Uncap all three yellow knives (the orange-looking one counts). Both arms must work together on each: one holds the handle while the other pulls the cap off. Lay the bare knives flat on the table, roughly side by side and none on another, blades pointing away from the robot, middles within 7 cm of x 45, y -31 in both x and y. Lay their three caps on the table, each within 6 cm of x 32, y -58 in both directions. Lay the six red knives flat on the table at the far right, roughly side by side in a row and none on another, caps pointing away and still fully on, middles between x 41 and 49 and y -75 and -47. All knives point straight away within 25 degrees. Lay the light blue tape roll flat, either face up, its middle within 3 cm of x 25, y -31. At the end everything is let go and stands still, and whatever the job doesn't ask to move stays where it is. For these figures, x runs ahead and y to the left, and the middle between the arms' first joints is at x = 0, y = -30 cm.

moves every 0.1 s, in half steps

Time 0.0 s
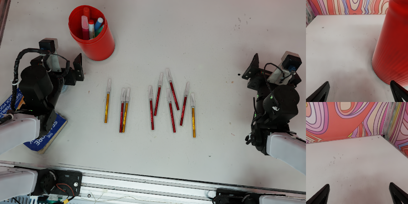C579 R586662312529526592595501470093 L430672320505546589600501494093

R480502488490498503494
R459506477479498507494
R424508457461496513485
R404512439448496516488
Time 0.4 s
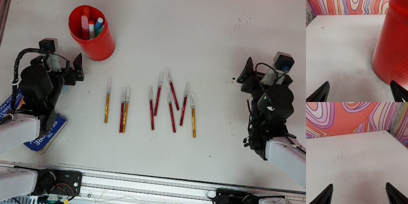C579 R577661309523535591597501474079 L430672320505546589600501494093

R396526426434498518482
R395544414422500518487
R397560402413502515481
R402564391409504513487
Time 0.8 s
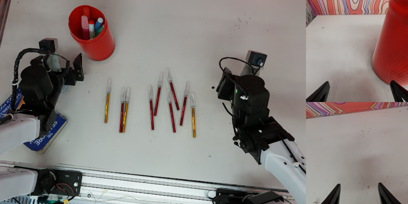C579 R556661301511562577598505481055 L430672320505546589600501494093

R405556385411504511481
R407554384411504511487
R405556383411502511480
R405554383413502513486
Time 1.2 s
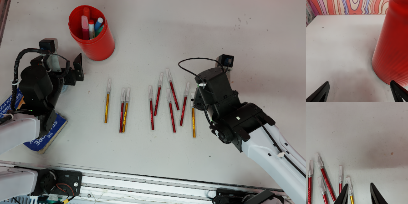C579 R537665290503587549598506483030 L430672320505546589600501494093

R414554390419502512492
R421552397427502511500
R441548415438502508500
R453540429448500506500
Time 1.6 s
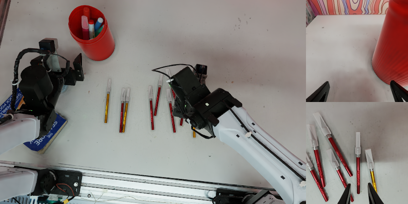C579 R523673278496598519598507482026 L430672320505546589600501494093

R474522451466502504500
R490510465478502501500
R497500476486500500500
R502498482490500497500
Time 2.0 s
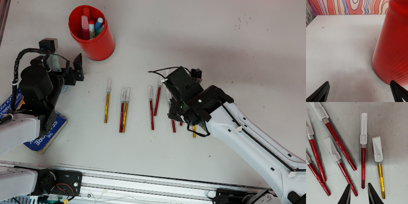C579 R521675275493599510598508481026 L430672320505546589600501494093

R502500486492500497500
R503500488493500495500
R503500488493500495500
R504500487493500495500
R504500487493500495500
R504500487493500495500
R504500487493500495500
R504500487493498495500
R504500487493498495500
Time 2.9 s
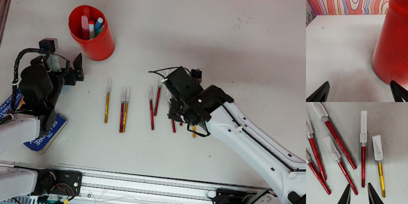C579 R521675274493599509598508480026 L430672320505546589600501494093

R503500490496500497500
R501500492496500497500
R501500492
R501500492
R501500492
R501500492
R503500492
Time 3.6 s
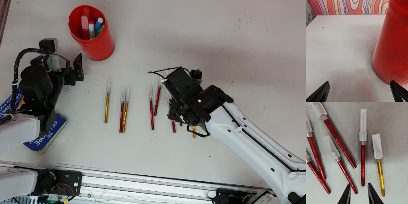C579 R521675274494599508598508480026 L430672320505546589600501494093

R503502494
R503502496
R502502498
hold
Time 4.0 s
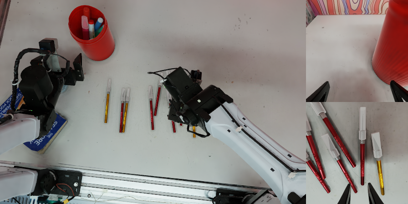C579 R521675274494600508598507480026 L430672320505546589600501494093

hold
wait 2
R504508498496500497500
R503514496496498497500
R503516496496498497500
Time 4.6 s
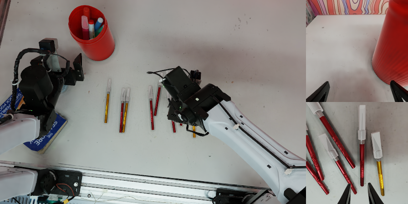C579 R521676273496600506598505480026 L430672320505546589600501494093

R503516496496500497500
R503518494496500497500
R503518494496500497500
R505518493496500497500
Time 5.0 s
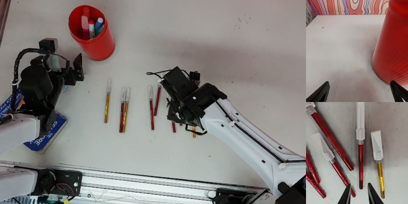C579 R521678273497600503598503480026 L430672320505546589600501494093

R505520493493500495500
R505520493493500495500
R505520493493500495500
R505516493496500497500
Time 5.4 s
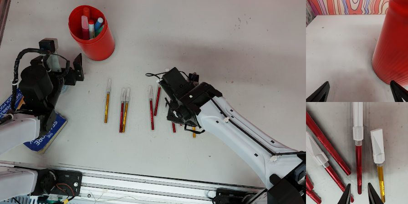C579 R522681272500600500598500480026 L430672320505546589600501494093

R505514495496500497500
R505516493496500497500
R505520493493500495500
R505518493496500497500
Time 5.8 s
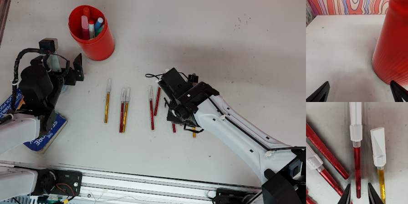C579 R522683271502600498598498480026 L430672320505546589600501494093

R505518493496500497500
R507518493494500497500
R500500500500500500500
hold
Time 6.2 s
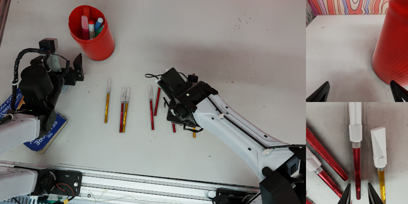C579 R522684271502600497598498480026 L430672320505546589600501494093

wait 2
R500498500
hold
R500496500500500500475
R500496500500500500475
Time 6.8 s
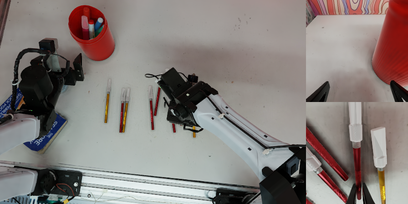C579 R522684271502600497598498480008 L430672320505546589600501494093

R500496500500500500491
R500498500500500500494
R500498500500500500494
R500498500500500500494
R502476500
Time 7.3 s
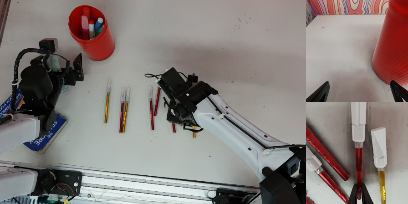C579 R522683272502600497598498480007 L430672320505546589600501494093

R504454500
R532428512
R561412523502498502494
R606420539502496502494
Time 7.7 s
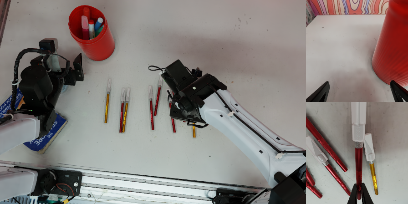C579 R526675275501600498598498479007 L430672320505546589600501494093

R639438551502492500494
R654466554500488498494
R654482554498482498494
R650486556500480500494
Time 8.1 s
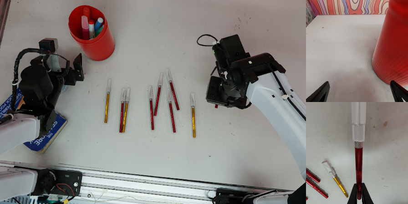C579 R550670285500600498597499476007 L430672320505546589600501494093

R647490563502478500494
R647500563500478500494
R646506559498478498494
R646508557498478498494
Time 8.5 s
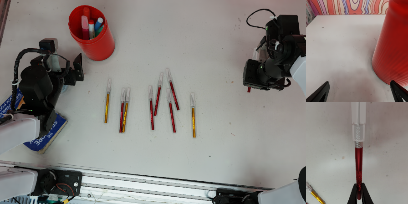C579 R575669297500600500598500479007 L430672320505546589600501494093

R644508557498478500494
R622528545498478500494
R603548536498480500494
R562564515496482500494
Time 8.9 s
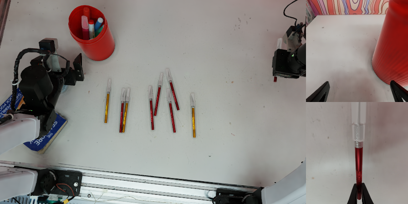C579 R595674304499600499599500483007 L430672320505546589600501494093

R536568514498484500494
R518554512502488500494
R511546507504492500494
R508534499
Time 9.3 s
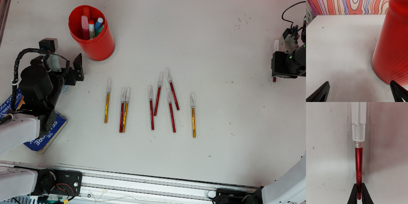C579 R597681306500600499599500488007 L430672320505546589600501494093

R506524497
R506516497
R505516495
R505516493
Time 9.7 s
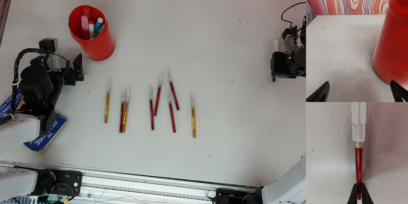C579 R597681307500600501599500489007 L430672320505546589600501494093

R505516491
R505516491
R505516491
R505516491
R505516491
R505516491
R505516491
R505516491
R505514491
R505512491
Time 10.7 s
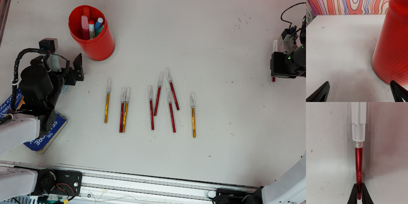C579 R597682307500600501599500489007 L430672320505546589600501494093

R505512491
R505512491
R505512491
R505512491
R505512491
R503510492
R501506496
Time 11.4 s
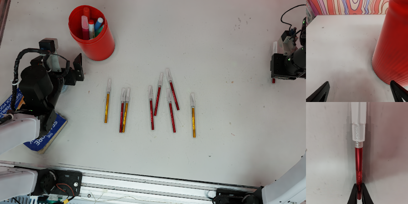C579 R598683306500600500599500489007 L430672320505546589600501494093

hold
hold
hold
R502502498498500500515
R502502498498500500515
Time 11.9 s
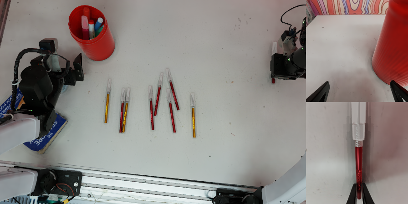C579 R598683306500600500599500489014 L430672320505546589600501494093

R500502498498500500512
hold
hold
hold
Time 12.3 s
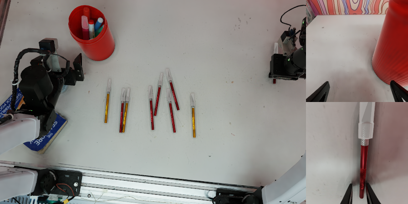C579 R598683306500600499599500489020 L430672320505546589600501494093

R500476498
R498454498
R466426488502496500500
R435406478504494500500
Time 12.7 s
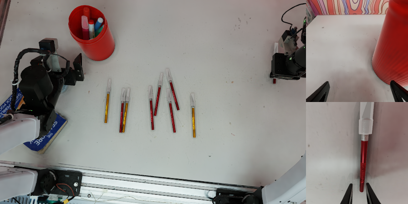C579 R596680305499600497600501490020 L430672320505546589600501494093

R388412457506490501500
R352424444506488501500
R339450435506490501500
R339470437506494503500
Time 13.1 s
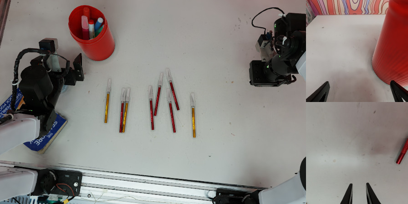C579 R574672296500600497600500501020 L430672320505546589600501494093

R344478443508498503500
R345478449511500505500
R343476453513500504500
R343476453513502506500
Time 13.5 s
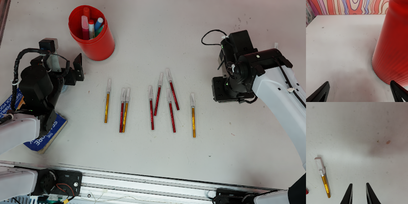C579 R548672285500600498600500510020 L430672320505546589600501494093

R345482451513502506505
R349488448511504507505
R365504454511504507500
R380516460511506507500
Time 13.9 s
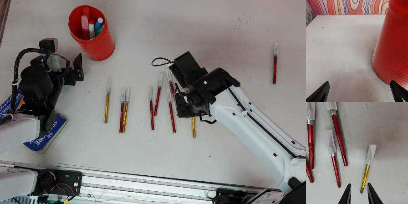C579 R524672276498600501599502516025 L430672320505546589600501494093

R408530473507508507500
R429542480504508503500
R459530493504508503500
R476512499504506503500
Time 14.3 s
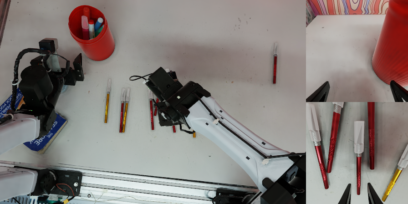C579 R514678272498600502599502516025 L430672320505546589600501494093

R488498503504506503500
R491494505504504503500
R492494503
R492494503
R494494501
R494494501
R494494501
R494494501
R494494501
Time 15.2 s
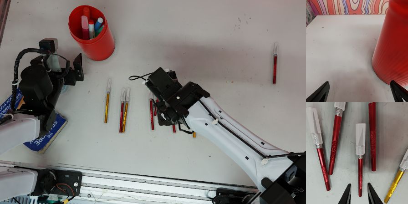C579 R513678273497600503599503514025 L430672320505546589600501494093

R494496501
R496496500
R496496499
R498496498
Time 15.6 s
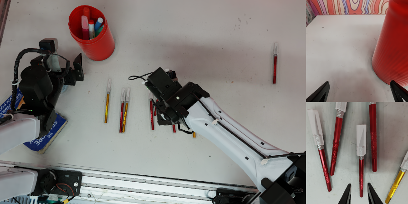C579 R513678273496600503599503513025 L430672320505546589600501494093

R498496498
R500496498
R500496498
R500496498
R498494500
R498494500
R498494500
R500494500
R500494502
R500494502
R500500500500500500500
R502506498500500498500
R502510498498500496500
R504514498
R504520498495500495500
R505522495495500493500
R505526495493500493500
R505524495493500493500
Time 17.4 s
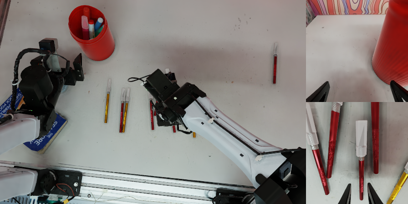C579 R513681272498600501599502513025 L430672320505546589600501494093

R505524495495500493500
R505524495495500493500
R505522495495500493500
R507522495495500493500
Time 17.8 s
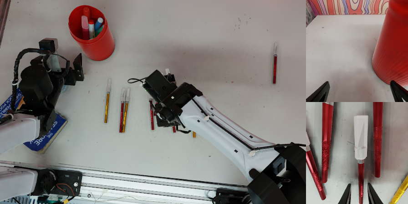C579 R513683271500600499599500513025 L430672320505546589600501494093

R507524495493500493500
R507524495493500493500
R500500500500500500500
hold
R500498500
R502498500
R502496500
R502494500
R502494500
R502492500
R502490500
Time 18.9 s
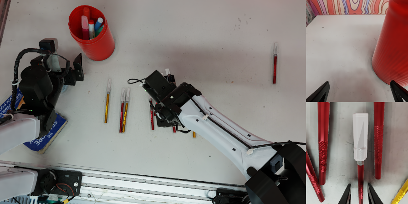C579 R514684271501600498599500513025 L430672320505546589600501494093

R502490500500500500475
R502490500500500500475
R502490500500500500491
R502490500500500500494
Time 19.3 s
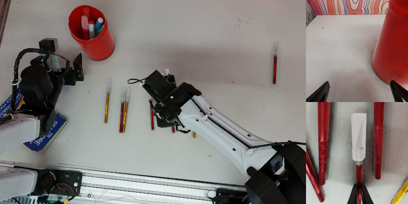C579 R514684271501600498599500513007 L430672320505546589600501494093

R502490500500500500494
R502490500500500500494
R504468501
R504446503
R529420521502504502494
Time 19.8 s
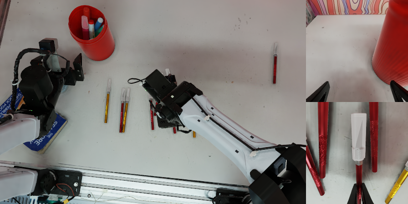C579 R514680271502600497599499513007 L430672320505546589600501494093

R557406537502506502494
R604426558502510500494
R633452568500508498494
R648482571498506496494
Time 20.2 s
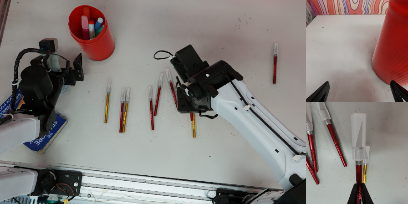C579 R530669280500600498600500503007 L430672320505546589600501494093

R648494573498502498494
R643496579502500500494
R641500581502498500494
R639508584500496498494
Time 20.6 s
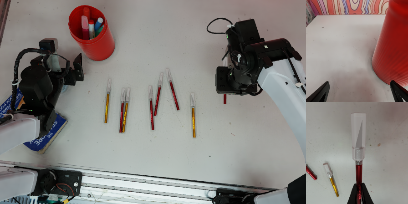C579 R555666293499600500600501495007 L430672320505546589600501494093

R641516581498496496494
R643520579496498497494
R642520577496498499494
R625538565496498499494
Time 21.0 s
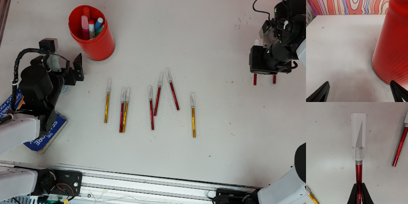C579 R578667307500600501599500489007 L430672320505546589600501494093

R607558553496498499494
R566576528494496501494
R539586519494496501494
R516574516
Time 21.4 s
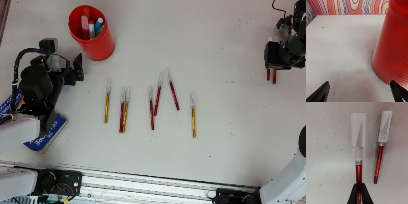C579 R590675311500600499599500488007 L430672320505546589600501494093

R508564513
R505552507
R505540505
R505534505
